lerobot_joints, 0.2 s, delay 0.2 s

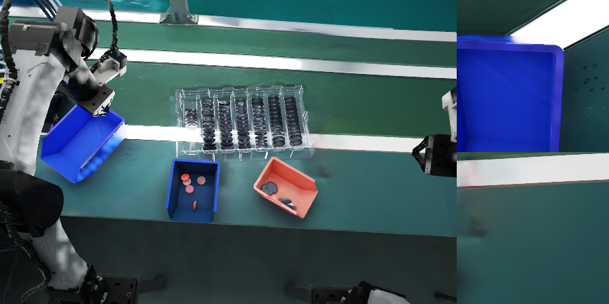R joints -13 78 97 -84 -5 -10, 276 -361 294, 43 -1 -90, -3 -100 -1, 38. L joints -2 117 120 -88 -6 29, 402 312 189, 10 11 -99, -51 -85 -14, 38. Camera 55 -9 803, 38 2 -93, 5 -100 0
{"right_j1.pos": -13.3, "right_j2.pos": 78.4, "right_j3.pos": 97.4, "right_j4.pos": -84.3, "right_j5.pos": -5.3, "right_j6.pos": -10.4, "right_grip.pos": 41, "left_j1.pos": -2.0, "left_j2.pos": 116.8, "left_j3.pos": 120.3, "left_j4.pos": -88.4, "left_j5.pos": -6.1, "left_j6.pos": 29.4, "left_grip.pos": 41}

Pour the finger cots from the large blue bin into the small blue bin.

{"right_j1.pos": -13.3, "right_j2.pos": 78.4, "right_j3.pos": 97.4, "right_j4.pos": -84.3, "right_j5.pos": -5.3, "right_j6.pos": -10.4, "right_grip.pos": 42, "left_j1.pos": -2.5, "left_j2.pos": 117.9, "left_j3.pos": 121.5, "left_j4.pos": -91.7, "left_j5.pos": -5.5, "left_j6.pos": 28.3, "left_grip.pos": 42}
